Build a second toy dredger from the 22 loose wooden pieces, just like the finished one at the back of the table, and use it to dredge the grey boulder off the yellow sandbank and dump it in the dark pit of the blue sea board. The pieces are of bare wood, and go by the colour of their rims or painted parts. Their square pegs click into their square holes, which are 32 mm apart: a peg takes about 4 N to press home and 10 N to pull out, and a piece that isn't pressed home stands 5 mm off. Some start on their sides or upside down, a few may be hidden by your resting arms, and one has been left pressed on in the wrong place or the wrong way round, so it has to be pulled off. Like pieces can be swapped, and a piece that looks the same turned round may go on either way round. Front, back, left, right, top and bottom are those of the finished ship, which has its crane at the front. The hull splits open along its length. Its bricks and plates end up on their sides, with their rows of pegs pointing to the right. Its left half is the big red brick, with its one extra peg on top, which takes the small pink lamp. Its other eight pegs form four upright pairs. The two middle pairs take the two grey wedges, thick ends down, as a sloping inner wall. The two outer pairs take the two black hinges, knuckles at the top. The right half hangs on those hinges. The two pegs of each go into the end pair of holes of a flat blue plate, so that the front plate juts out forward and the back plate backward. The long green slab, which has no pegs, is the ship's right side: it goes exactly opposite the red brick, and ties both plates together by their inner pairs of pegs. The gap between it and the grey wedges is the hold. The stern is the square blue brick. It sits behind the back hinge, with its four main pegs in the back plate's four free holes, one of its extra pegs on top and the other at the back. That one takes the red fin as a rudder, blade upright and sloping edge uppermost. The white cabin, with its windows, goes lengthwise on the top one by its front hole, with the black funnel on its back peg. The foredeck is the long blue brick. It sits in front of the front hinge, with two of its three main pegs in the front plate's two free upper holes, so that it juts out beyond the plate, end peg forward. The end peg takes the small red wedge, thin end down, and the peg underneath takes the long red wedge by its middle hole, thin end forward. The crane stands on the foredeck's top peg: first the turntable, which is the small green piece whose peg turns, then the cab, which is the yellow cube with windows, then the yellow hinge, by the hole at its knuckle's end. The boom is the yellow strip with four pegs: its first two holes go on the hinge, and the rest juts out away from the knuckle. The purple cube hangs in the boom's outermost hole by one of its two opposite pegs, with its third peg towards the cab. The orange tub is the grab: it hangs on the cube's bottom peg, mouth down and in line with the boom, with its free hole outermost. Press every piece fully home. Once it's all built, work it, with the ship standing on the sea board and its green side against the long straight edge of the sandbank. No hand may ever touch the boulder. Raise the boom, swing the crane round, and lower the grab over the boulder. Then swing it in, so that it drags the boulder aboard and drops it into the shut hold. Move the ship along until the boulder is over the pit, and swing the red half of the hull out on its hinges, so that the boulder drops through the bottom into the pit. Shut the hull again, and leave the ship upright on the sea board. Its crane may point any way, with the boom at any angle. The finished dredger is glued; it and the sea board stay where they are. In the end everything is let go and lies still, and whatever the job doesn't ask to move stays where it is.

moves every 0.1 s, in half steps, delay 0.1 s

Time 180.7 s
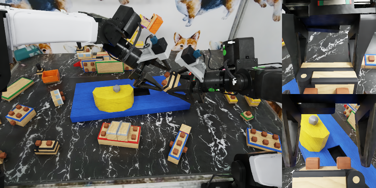C541 R522587362418540541533475591064 L519583362582554482464525410076

L500502500500498500460
L500500500500500500460
L500500500500500500460
L499498499500500500460
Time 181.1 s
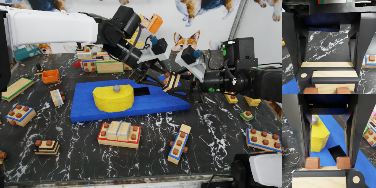C541 R522587362418540541533475591064 L519583362582554482464525410045

L499498499500500500460
L499498499500500500460
hold
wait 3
R500500500501502499516
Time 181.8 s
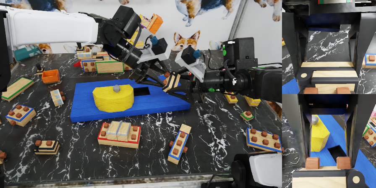C541 R522587362418540541533475591064 L519583362582554482464525410045

R500500500501502499516
R500500500500502500514
hold
R500504503
